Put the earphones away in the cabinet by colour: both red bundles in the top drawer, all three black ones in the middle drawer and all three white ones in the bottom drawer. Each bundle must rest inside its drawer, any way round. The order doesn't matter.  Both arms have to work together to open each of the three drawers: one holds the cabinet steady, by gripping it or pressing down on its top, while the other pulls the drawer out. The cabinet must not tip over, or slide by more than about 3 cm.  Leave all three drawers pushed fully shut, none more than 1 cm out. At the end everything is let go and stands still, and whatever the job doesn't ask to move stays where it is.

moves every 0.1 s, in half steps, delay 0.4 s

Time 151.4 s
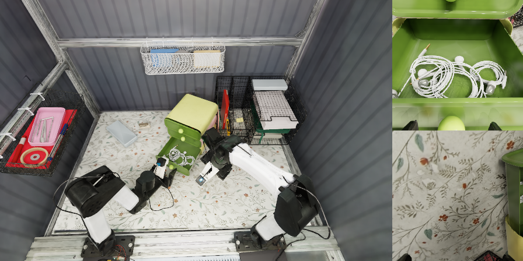C551 R518688345489598518428479567076 L468708362548532582587499450056

L526522565495502506500
L526524565495500506500
L528524566495500506500
L525524563495502506500
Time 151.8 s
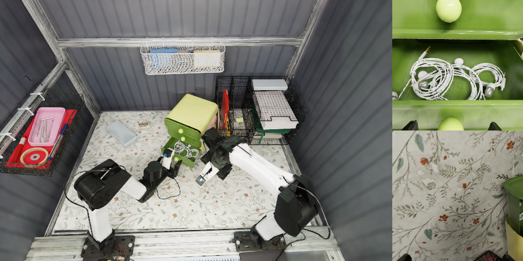C551 R518688345489598518428479567076 L473707373548531582587499450056

L524524565495502506500
L520526559493502505500
L515526547493500505500
L512526539493500505500
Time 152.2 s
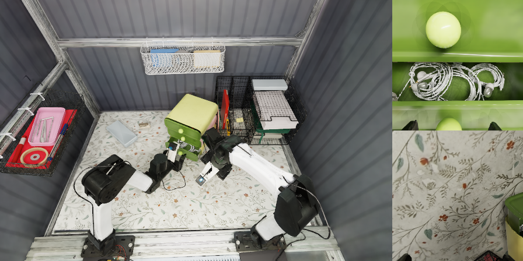C551 R518688345489598518428479567076 L479707382547531582587500450056

L505528528493500505500
L500528518495500503500
L489502501
L480476486
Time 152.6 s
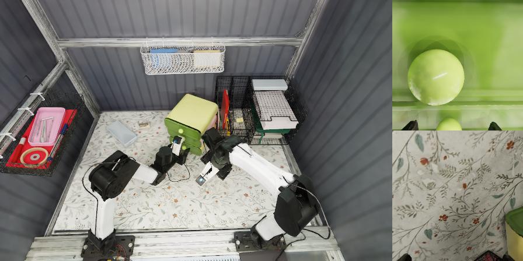C551 R518688345489598518428479567076 L483707391548531582587500450056

L472436471
L467396464
L472366468
L475368471
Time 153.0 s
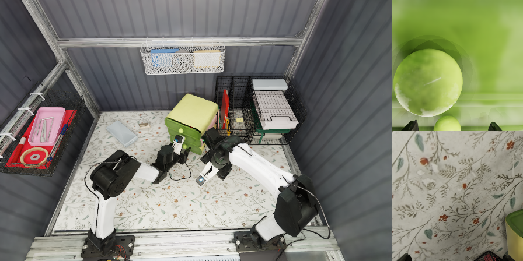C551 R518688345489598518428480567076 L483708391547534582587500450056

L481400476493502505500
L486422486488500508500
L504448514488500508500
L515462531491500508500
